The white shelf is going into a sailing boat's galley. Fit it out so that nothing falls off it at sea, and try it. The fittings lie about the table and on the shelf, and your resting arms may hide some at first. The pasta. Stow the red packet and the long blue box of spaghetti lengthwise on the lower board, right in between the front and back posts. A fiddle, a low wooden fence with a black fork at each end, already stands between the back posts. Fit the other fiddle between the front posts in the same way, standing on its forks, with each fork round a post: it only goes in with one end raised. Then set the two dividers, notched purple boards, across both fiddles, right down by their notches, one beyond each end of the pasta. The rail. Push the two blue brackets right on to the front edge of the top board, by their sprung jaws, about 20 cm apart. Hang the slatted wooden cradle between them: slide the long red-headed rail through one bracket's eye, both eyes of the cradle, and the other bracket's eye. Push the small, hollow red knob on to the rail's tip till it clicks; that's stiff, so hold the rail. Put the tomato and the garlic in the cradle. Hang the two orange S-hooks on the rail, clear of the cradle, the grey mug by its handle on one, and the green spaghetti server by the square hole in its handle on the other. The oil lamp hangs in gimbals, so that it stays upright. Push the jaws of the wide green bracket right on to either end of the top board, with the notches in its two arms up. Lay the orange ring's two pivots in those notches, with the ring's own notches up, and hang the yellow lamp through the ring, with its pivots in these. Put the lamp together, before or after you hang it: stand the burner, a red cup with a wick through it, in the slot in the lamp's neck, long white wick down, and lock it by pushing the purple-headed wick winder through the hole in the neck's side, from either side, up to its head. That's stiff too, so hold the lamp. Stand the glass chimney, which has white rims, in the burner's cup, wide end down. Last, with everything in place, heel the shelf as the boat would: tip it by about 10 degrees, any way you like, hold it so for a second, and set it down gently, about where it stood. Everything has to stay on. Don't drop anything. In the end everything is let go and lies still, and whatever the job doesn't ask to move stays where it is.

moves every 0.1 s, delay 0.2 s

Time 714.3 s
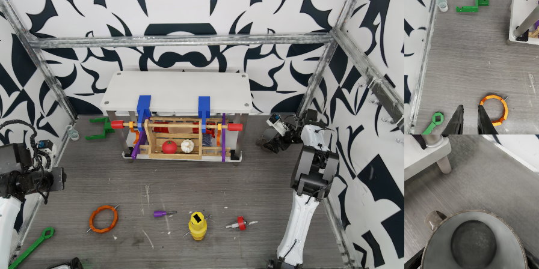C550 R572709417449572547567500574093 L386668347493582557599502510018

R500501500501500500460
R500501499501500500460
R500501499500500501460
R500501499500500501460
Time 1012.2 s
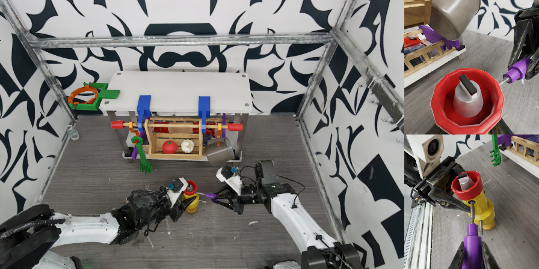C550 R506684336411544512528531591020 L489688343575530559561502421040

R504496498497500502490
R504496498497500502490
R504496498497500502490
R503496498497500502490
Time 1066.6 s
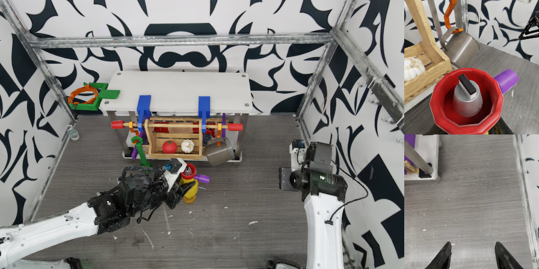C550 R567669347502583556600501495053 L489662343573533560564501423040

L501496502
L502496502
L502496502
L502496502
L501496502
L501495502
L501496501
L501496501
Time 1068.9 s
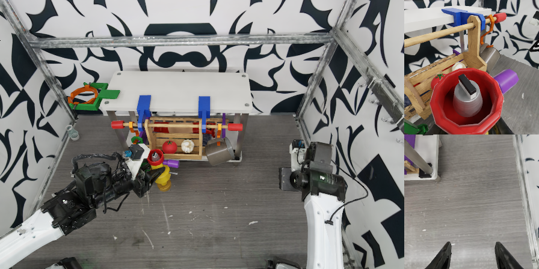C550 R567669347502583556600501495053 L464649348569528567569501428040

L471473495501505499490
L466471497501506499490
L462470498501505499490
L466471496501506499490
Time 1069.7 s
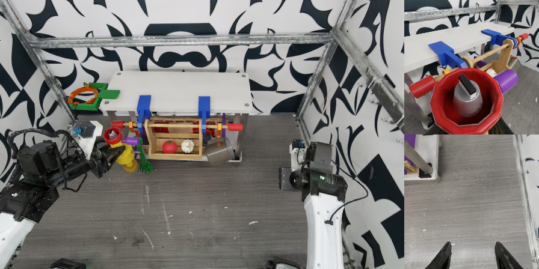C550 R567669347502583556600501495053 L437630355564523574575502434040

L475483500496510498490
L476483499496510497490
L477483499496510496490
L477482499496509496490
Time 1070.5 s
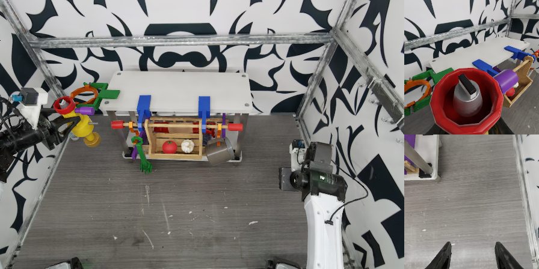C550 R567669347502583556600501495053 L410611365561519577578506437040

L478485502495507491490
L478484502496507490490
L477483503496506490490
L478483504497506489490
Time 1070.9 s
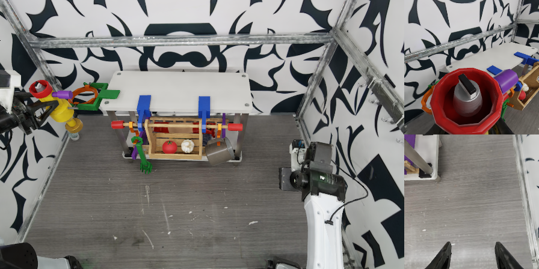C550 R567669347502583556600501495053 L398602370559516579579508439040

L478484505498505488490
L490494505496506488490
L500500505495507489490
L507503504494507491490
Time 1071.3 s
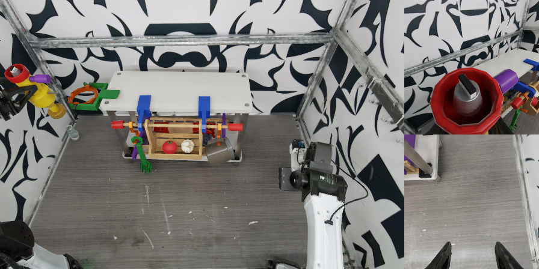C550 R567669347502583556600501495053 L388595375557510581581510442040

L508505500494507492490
L509506501494507492490
L509508502493507492490
L509509504493506492490
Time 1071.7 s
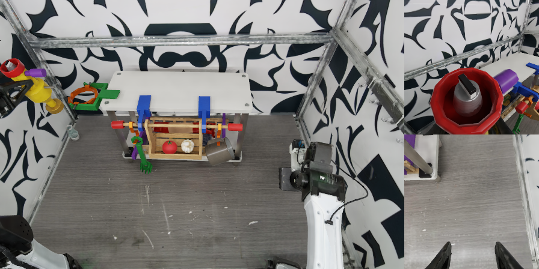C550 R567669347502583556600501495053 L387593377558509581581509442040

L508509505493506493490
L507510503493505493490
L506510501493505493490
L505510499492504493490
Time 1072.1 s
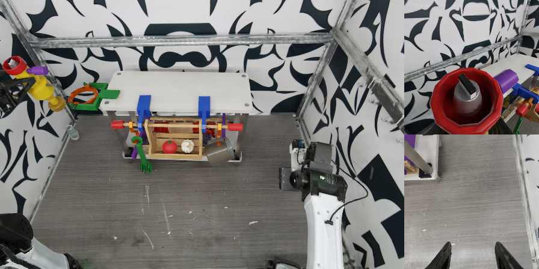C550 R567669347502583556600501495053 L388593379560508580580508440040

L505511498492504493490
L505511498492504493490
L505512498492504493490
L505512498492504493490
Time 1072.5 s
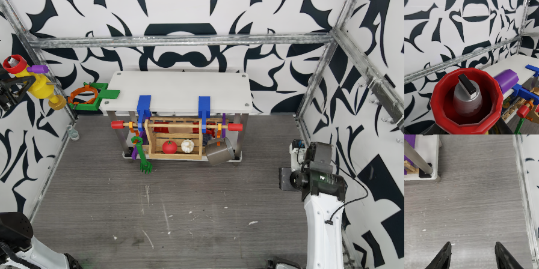C550 R567669347502583556600501495053 L388592379560508580580509440040

L505512498492504493490
L505512498492504493490
L505512498492504494490
L505512498492504494490
L505511498493504494490
L504508497495503495490
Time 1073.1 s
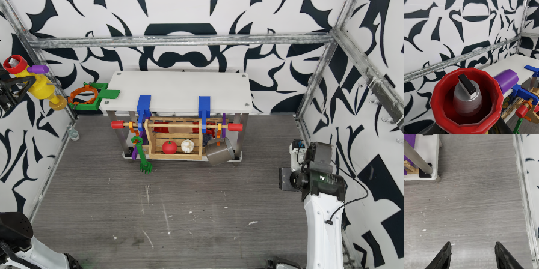C550 R567669347502583556600501495053 L388593380560508579579506439040

L505506496496503496490
L505506496496503496490
L505506496496503497490
L505506496496503497490
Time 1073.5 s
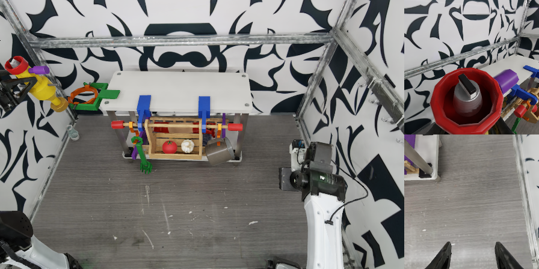C550 R567669347502583556600501495053 L388594380560509579579504439040

L505506496496503497490
L505506496496503497490
L505506496496503497490
L505506496496503497490
L505506496496503497490
L505506496496503497490
L504505497497503497490
L503504497498502498490
L502502498
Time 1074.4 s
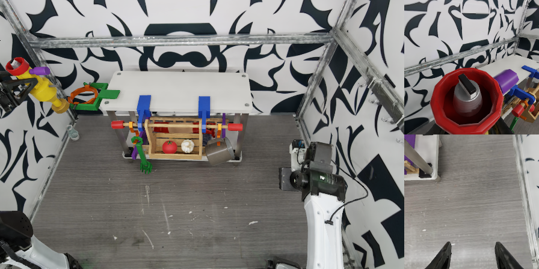C550 R567669347502583556600501495053 L388595379562509578578501438040

L501503499
L501502499
L501503499
L501503499
L501503499
L501502499
L501503499
L501503499
L501502499
L501503506
L502503513
L501503520
L498502525
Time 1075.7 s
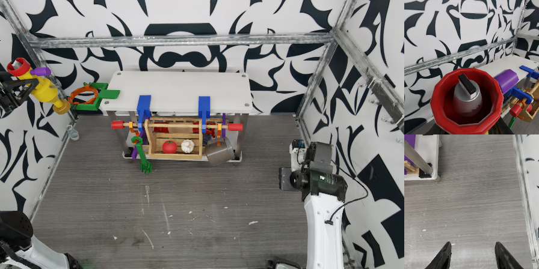C550 R567669347502583556600501495053 L390595380563509577577501437040

L495499526
L495497525501497500490
L496495524502497501490
L497495523502498501490
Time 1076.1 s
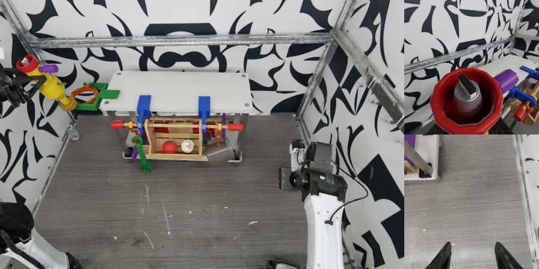C550 R567669347502583556600501495053 L390597387565510575576498435040

L497495524502497501490
L496496524502497500490
L496497523501497500490
L496496520501497500490
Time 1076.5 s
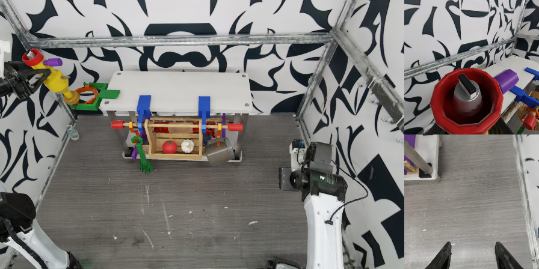C550 R567669347502583556600501495053 L391597394566510575575499434040

L496495517502496500490
L496497510500496500490
L496497509500496500490
L496496511501497500490
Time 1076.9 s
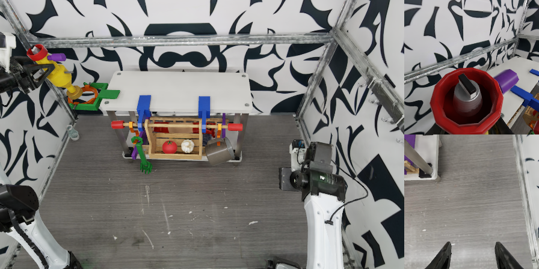C550 R567669347502583556600501495053 L391597399566509574575500434040

L496499512500496500490
L496500513499496499490
L496500512499496499490
L496499509499496499490
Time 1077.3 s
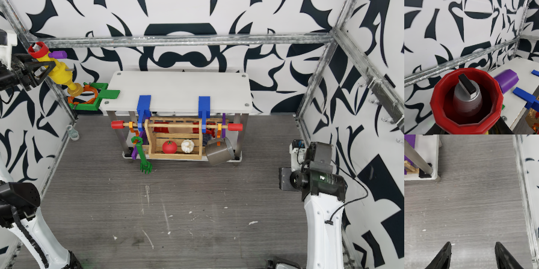C550 R567669347502583556600501495053 L391597401566508574575501433040

L495499506500496500490
L495498503500496500490
L496498503500497500490
L496498503500497500490
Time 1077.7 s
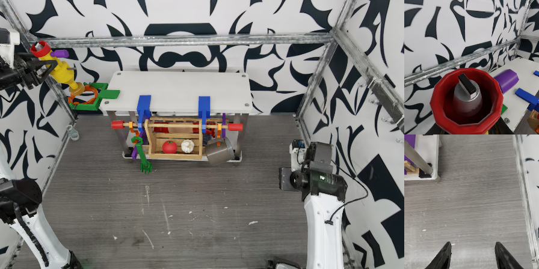C550 R567669347502583556600501495053 L391597403566509574575500433040

L496497503500496500490
L496498503500496500490
L496498503500497500490
L496498503500497500490
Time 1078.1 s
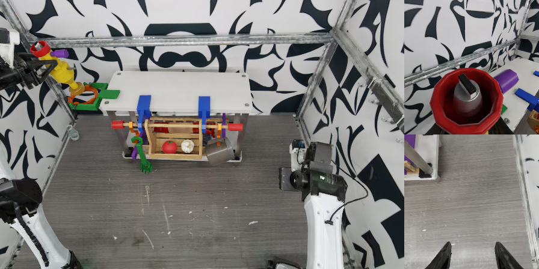C550 R567669347502583556600501495053 L391597403566509575575500434040

L496498503500497500490
L496499503500497500490
L496499503500497500490
L496499503500497500490
L496499503500497500490
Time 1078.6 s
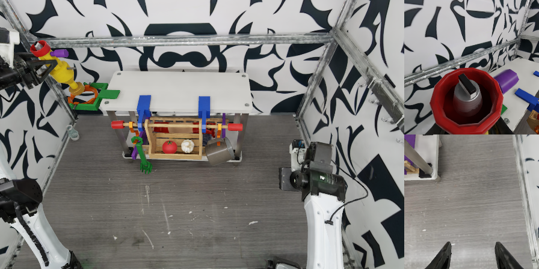C550 R567669347502583556600501495053 L391597403566509575575500434040

L496499503500497500490
L496499503500497500490
L496499503500497500490
L496498503500497500490
L496498502
L497499501
L498500501
L498500501
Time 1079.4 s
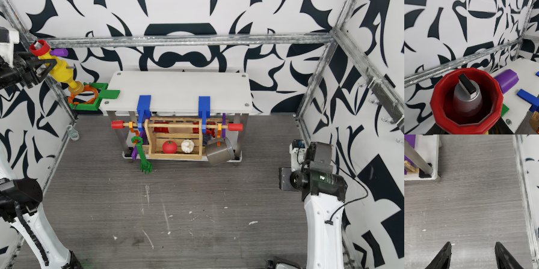C550 R567669347502583556600501495053 L391596403565509576576500435040

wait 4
L500505502
L501510503500499501490
L503514503
L507505498502500504490
L511492492506501506490
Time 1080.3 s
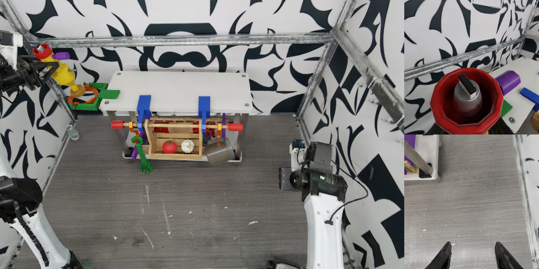C550 R567669347502583556600501495053 L389605408564513576577493436040

L514484488509502507490
L513488488508502506490
L512491488507501506490
L510489489508501506490
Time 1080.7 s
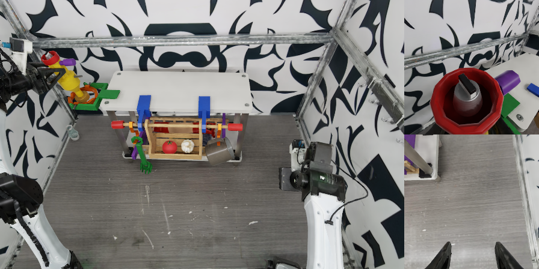C550 R567669347502583556600501495053 L390610409563515576577492437040

L509484489509501506490
L509482489509502505490
L510482488509502505490
L511484488508502505490
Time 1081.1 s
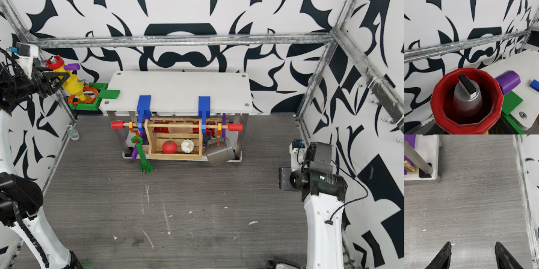C550 R567669347502583556600501495053 L390613410563517576578492437040

L511485488508502505490
L510482487508502505490
L509480487508502505490
L508477486509502505490
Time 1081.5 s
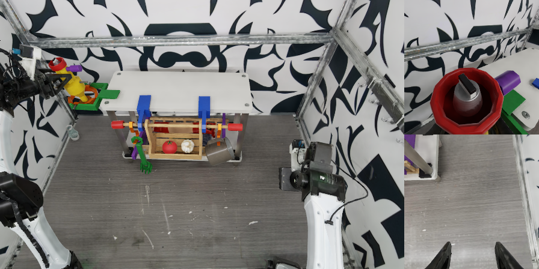C550 R567669347502583556600501495053 L391616410563518576578493437040

L509477486508502504490
L509477486508502504490
L509477486508502504490
L509477486508502504490
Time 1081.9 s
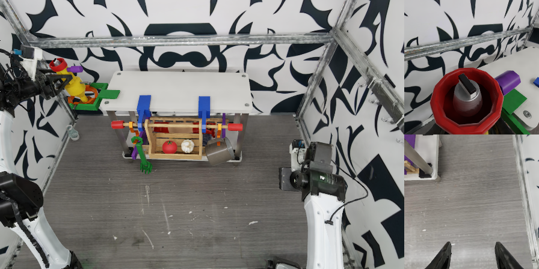C550 R567669347502583556600501495053 L391616411563518576578493438040

L509477485508502504490
L509477485508502504490
L508478487507502503490
L507483490506502503490
L505487492505502502490
L505488493505502502490
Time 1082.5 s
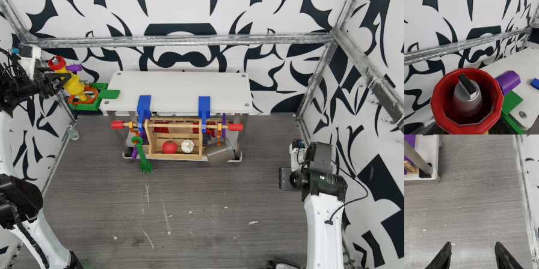C550 R567669347502583556600501495053 L392613409562517576578496437040

L505488493505502502490
L505488493505502502490
L505488493505502502490
L505488493505502502490
L505489493504502502490
L505491493504502501490
L504494495502502501490
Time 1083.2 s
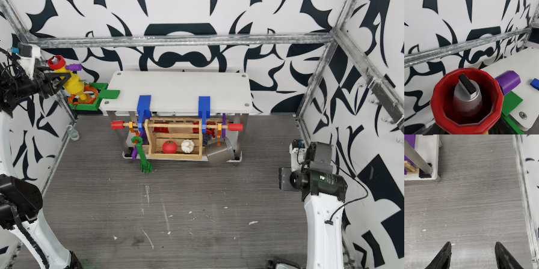C550 R567669347502583556600501495053 L392611408562516577578499437040

L503497497
L502499499
hold
L502499499
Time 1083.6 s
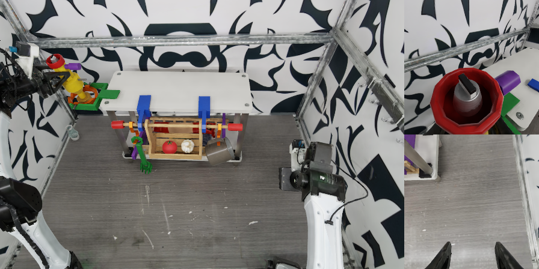C550 R567669347502583556600501495053 L393610407563515577577501437040

hold
L501499499
L501499499
hold
L502499499
L502499499
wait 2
L502505501499500500490
L503511503497500502490
L504516505496499503490
L503521506495498503490
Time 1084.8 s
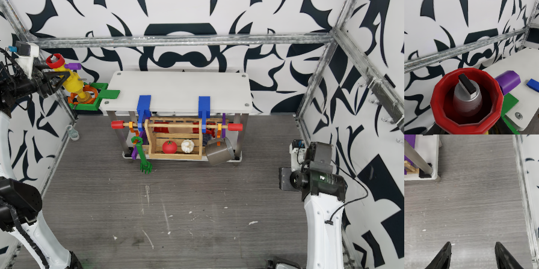C550 R567669347502583556600501495053 L394610407563515576577502436040

L501523508494497504490
L499526509494496504490
L498529510493496504490
L497529510493496504490
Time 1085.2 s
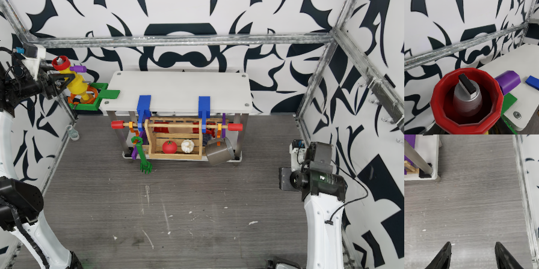C550 R567669347502583556600501495053 L397612407564519575576503435040

L496528510493496503490
L495528510493496502490
L495528510493496501490
L495527509494497501490
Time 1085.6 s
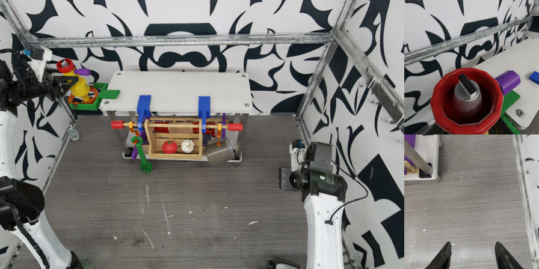C550 R567669347502583556600501495053 L397615408562522576577505436040

L495525508494497500490
L495521507496498500490
L496519506497498500490
L496517505497498501490
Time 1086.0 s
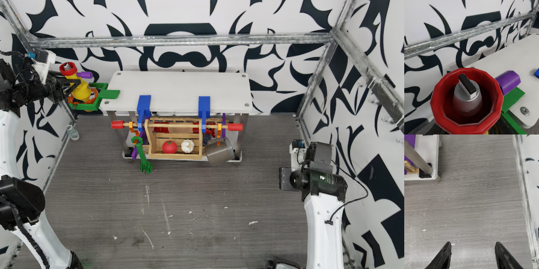C550 R567669347502583556600501495053 L397619409561525575577503437040

L497513504
L497509503
L497509503
L497508503
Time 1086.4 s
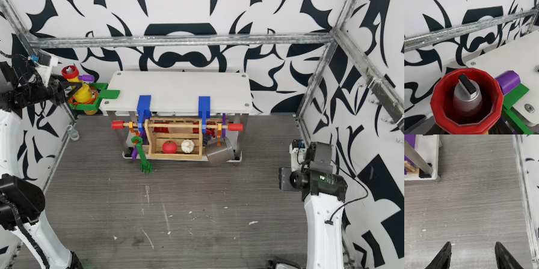C550 R567669347502583556600501495053 L397622409560527575578502437040

L498506502
L498505502
L498505502
L498504502
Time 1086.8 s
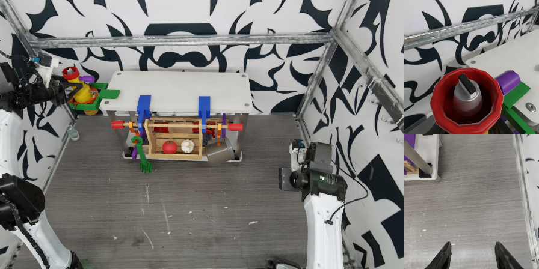C550 R567669347502583556600501495053 L397623409560527575578501437040

L498504502
L498504502
L498504502
L498504502
L498503501
hold
